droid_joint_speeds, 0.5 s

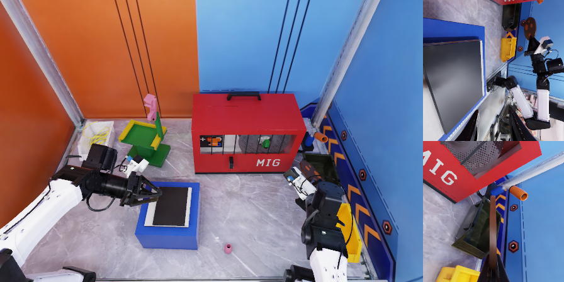R joints -13 39 26 -11 6 -58, 275 -388 197, 86 -31 -40, 16 -59 79, 6. L joints -13 74 56 -47 60 -28, 225 100 217, 0 -89 -46, 0 -46 89, 35. Camera -127 -58 873, 65 -1 -76, -1 -100 0

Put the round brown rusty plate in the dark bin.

[0.00, 0.71, 0.40, -0.03, 0.19, 0.61, 1.00, 0.00, 0.00, 0.00, 0.00, 0.00, 0.00, 0.62]
